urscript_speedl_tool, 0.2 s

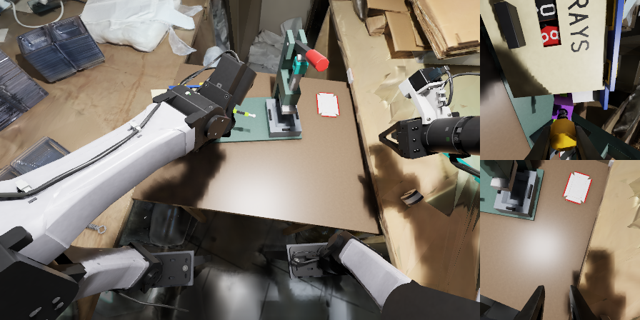R 329 372 226, -12 85 51, 97 0 23, 27. L -48 424 331, -5 73 68, 8 -68 73, 24. Camera 599, 1 91 41, 100 -1 0

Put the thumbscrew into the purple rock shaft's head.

speedl(in_tool([0.000, 0.001, 0.002, 0.00, 0.00, 0.00]), a=5) # right
rq_move(178) # right
speedl(in_tool([0.000, -0.002, 0.010, 0.00, 0.00, 0.00]), a=5) # left
rq_move(255) # left
